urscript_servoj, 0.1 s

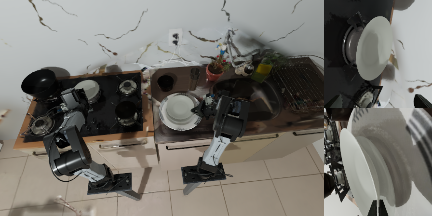R joints -25 105 52 -27 -52 7, 340 -240 45, 43 68 -60, -24 -55 -80, 4. L joints 18 89 51 5 3 -88, 427 361 150, 81 21 -55, 53 15 84, 84. Camera -150 -34 902, 53 -3 -85, -10 -99 -3
servoj([-0.4344, 1.8334, 0.9015, -0.4698, -0.9141, 0.1258]) # right
rq_move(244) # right
servoj([0.3172, 1.5568, 0.8836, 0.0903, 0.0470, -1.5437]) # left
rq_move(23) # left

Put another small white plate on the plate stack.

servoj([-0.4417, 1.8775, 0.8876, -0.4803, -0.9795, 0.1294]) # right
rq_move(255) # right
rq_move(24) # left
